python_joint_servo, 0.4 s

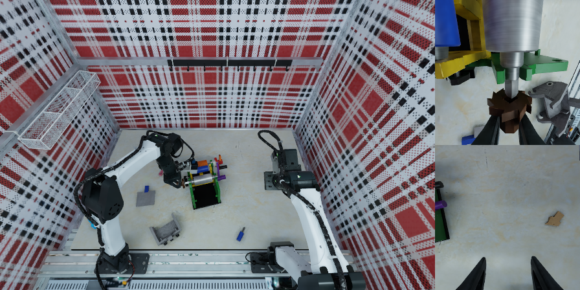R joints 2 61 63 -62 1 1, 256 -298 202, 50 1 -87, 1 -100 0, 50. L joints -27 109 97 -81 17 48, 283 101 129, -20 -23 -95, -94 -22 25, 20. Camera -124 -71 879, 65 0 -76, 0 -100 0
right.servo_j([0.036, 1.070, 1.097, -1.081, 0.014, 0.021])
right.gripper.move(0.050)
left.servo_j([-0.477, 1.908, 1.685, -1.411, 0.292, 0.840])
left.gripper.move(0.020)

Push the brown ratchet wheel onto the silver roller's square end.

right.gripper.move(0.051)
left.servo_j([-0.478, 1.917, 1.694, -1.420, 0.309, 0.831])
left.gripper.move(0.000)
